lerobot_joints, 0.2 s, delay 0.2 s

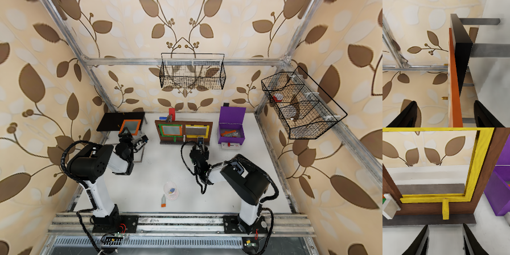R joints 43 107 38 47 44 15, 389 -102 85, 96 -5 -27, -5 -100 1, 40. L joints -2 116 32 83 -19 90, 458 341 122, 96 28 0, 0 0 -100, 69. Camera -55 -54 801, 63 0 -78, 0 -100 0
{"right_j1.pos": 43.0, "right_j2.pos": 107.1, "right_j3.pos": 38.2, "right_j4.pos": 46.9, "right_j5.pos": 43.9, "right_j6.pos": 15.0, "right_grip.pos": 41, "left_j1.pos": -2.1, "left_j2.pos": 116.0, "left_j3.pos": 32.5, "left_j4.pos": 83.3, "left_j5.pos": -18.5, "left_j6.pos": 90.1, "left_grip.pos": 70}

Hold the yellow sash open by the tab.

{"right_j1.pos": 43.0, "right_j2.pos": 107.1, "right_j3.pos": 38.2, "right_j4.pos": 46.9, "right_j5.pos": 43.9, "right_j6.pos": 15.0, "right_grip.pos": 41, "left_j1.pos": -2.0, "left_j2.pos": 117.0, "left_j3.pos": 33.3, "left_j4.pos": 82.7, "left_j5.pos": -18.5, "left_j6.pos": 90.1, "left_grip.pos": 71}
